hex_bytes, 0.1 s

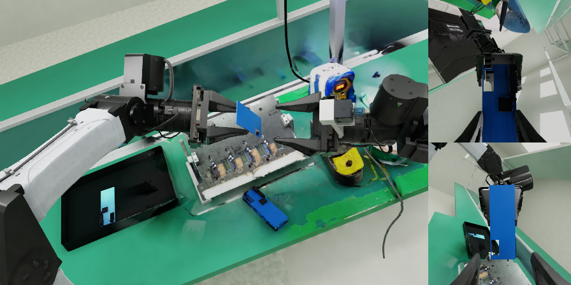R 21 451 446, -97 -22 8, 18 -50 85, 60. L -48 424 443, 96 29 -3, 18 -50 85, 38. Camera 710, -17 72 68, 97 23 0

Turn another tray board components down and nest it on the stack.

80780484A7F98117F55E6800800800800800800B7C
